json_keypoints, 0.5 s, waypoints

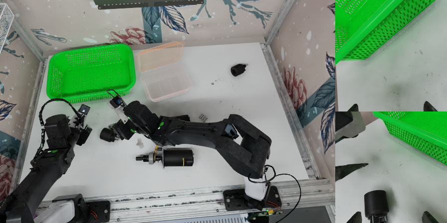R 301 163 117, 43 73 -53, 79 -59 -18, 66. L 321 328 88, 76 11 -65, -32 -79 -51, 70. Camera -43 -7 847, 45 -3 -89, -8 -100 -1
{"right": {"points": [249.6, 75.2, 180.6, 267.3, 188.7, 125.2, 334.7, 138.1, 109.5]}, "left": {"points": [230.2, 314.5, 165.1, 306.3, 292.1, 64.4, 335.4, 364.0, 111.0]}}

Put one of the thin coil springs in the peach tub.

{"right": {"points": [258.1, 13.5, 196.9, 281.6, 112.9, 120.7, 341.8, 52.8, 109.2]}, "left": {"points": [229.3, 300.9, 185.9, 289.4, 280.6, 74.6, 334.6, 339.8, 124.2]}}
